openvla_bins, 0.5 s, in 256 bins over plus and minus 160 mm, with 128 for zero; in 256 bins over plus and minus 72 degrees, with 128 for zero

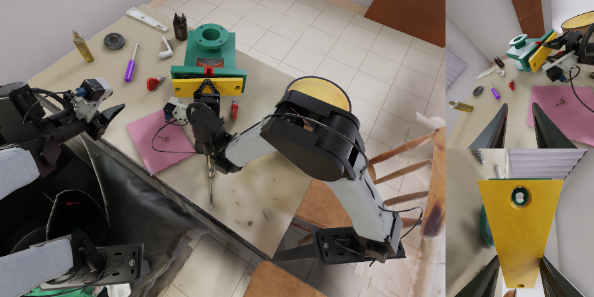R -43 -165 656, -1 -88 48, 4 -48 -88, 60. L -258 -112 548, 52 -54 66, 66 75 9, 39. Camera 605, 4 -46 -89

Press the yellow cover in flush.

130 130 127 128 129 129 54 128 128 128 128 128 128 110
